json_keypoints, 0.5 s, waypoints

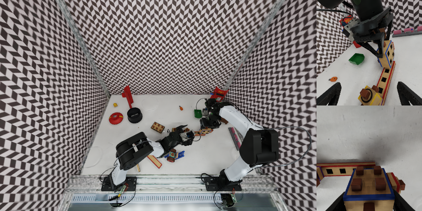R 317 -270 93, 0 0 -100, 4 -100 0, 64. L 280 -139 115, 56 -82 -15, -79 -47 -39, 85. Camera -44 66 797, 63 1 -78, 0 -100 -1
{"right": {"points": [316.6, -270.1, 212.6, 315.7, -227.9, 92.7, 318.6, -311.4, 92.4]}, "left": {"points": [213.2, -40.5, 132.9, 238.2, -163.2, 94.5, 321.5, -114.1, 135.2]}}

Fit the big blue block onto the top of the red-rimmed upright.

{"right": {"points": [318.5, -271.6, 208.6, 317.4, -249.8, 88.7, 318.1, -292.5, 88.6]}, "left": {"points": [213.1, -40.5, 132.7, 238.0, -163.3, 94.2, 321.6, -114.0, 135.2]}}
